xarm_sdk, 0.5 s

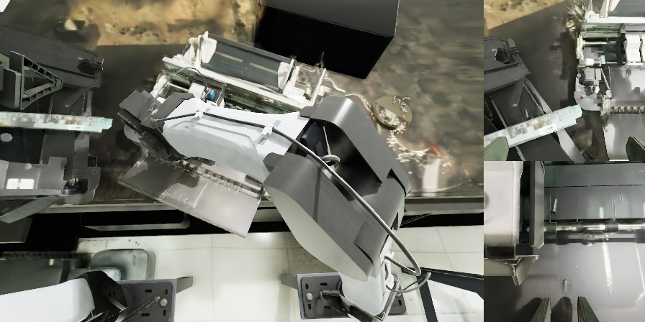R 333 62 46, 47 -20 -86, -42 -91 -2, 23. L 343 313 263, 57 -27 -77, -42 -91 1, 92. Camera 59 0 553, 40 -3 -92, -3 -100 2
right.set_servo_cartesian([332.7, 61.9, 45.5, -178.5, -30.6, -25.8])
right.set_gripper_position(212)
left.set_servo_cartesian([343.0, 312.7, 262.5, 179.2, -39.2, -24.3])
left.set_gripper_position(850)

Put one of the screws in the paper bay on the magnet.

right.set_servo_cartesian([343.9, 64.4, 52.6, -177.5, -32.4, -26.6])
right.set_gripper_position(202)
left.set_servo_cartesian([342.9, 312.6, 262.6, 179.2, -39.2, -24.3])
